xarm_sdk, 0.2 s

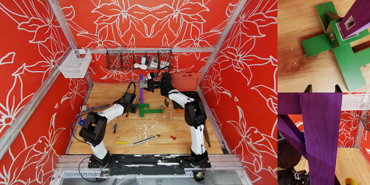R 446 45 282, -3 100 0, 100 3 0, 22. L 375 111 75, 47 -26 -85, -34 -94 10, 31. Camera -138 59 881, 65 1 -76, 0 -100 -1
right.set_servo_cartesian([445.7, 45.4, 281.8, -150.3, -89.8, 61.9])
right.set_gripper_position(194)
left.set_servo_cartesian([374.5, 111.2, 74.6, 173.3, -31.7, -16.4])
left.set_gripper_position(276)

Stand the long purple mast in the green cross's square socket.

right.set_servo_cartesian([447.4, 43.5, 278.8, -177.8, -89.8, 89.4])
right.set_gripper_position(0)
left.set_servo_cartesian([374.8, 111.2, 74.4, 173.3, -31.7, -16.4])
